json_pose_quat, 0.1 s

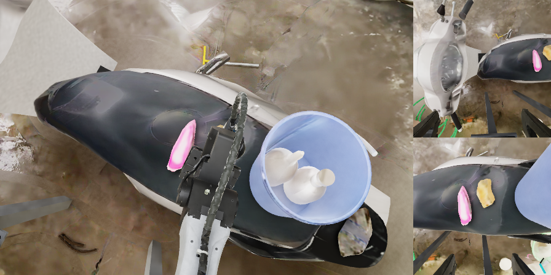R 361 -188 1078, 32 -3 -95, 1 -100 3, 62. L 275 271 1321, 48 -1 -87, -3 -100 -1, 93. Camera 280 -104 1853, 16 -6 -99, 44 -89 13
{"right": {"position": [0.361, -0.188, 1.078], "rotation": [0.016, 0.987, 0.006, 0.161], "gripper": 0.062}, "left": {"position": [0.275, 0.271, 1.321], "rotation": [0.000, 0.968, -0.014, 0.250], "gripper": 0.093}}

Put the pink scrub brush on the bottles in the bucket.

{"right": {"position": [0.352, -0.165, 1.037], "rotation": [0.018, 0.991, 0.003, 0.136], "gripper": 0.069}}
